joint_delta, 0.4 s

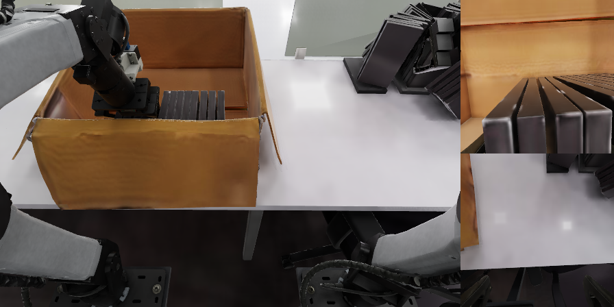R joints -28 81 102 -85 -10 -25, 273 -343 311, 46 -5 -89, -3 -100 4, 93. L joints -3 82 68 -56 2 -2, 317 207 159, 34 -5 -94, -3 -100 5, 79. Camera -91 9 555, 61 0 -79, 0 -100 0

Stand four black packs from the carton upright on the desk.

R498502505490486492500 L467490510499452458446
